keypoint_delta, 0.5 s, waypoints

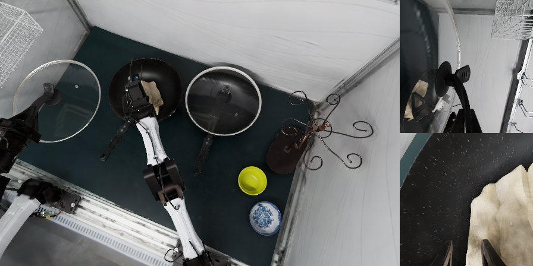R -293 882 424, -52 68 52, 85 45 27, 34. L -513 647 278, 18 16 97, -1 -99 16, 5. Camera 939, 0 95 30, 100 0 0

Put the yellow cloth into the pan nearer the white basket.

R516460473510476535500481520 L500493500500494501500484504
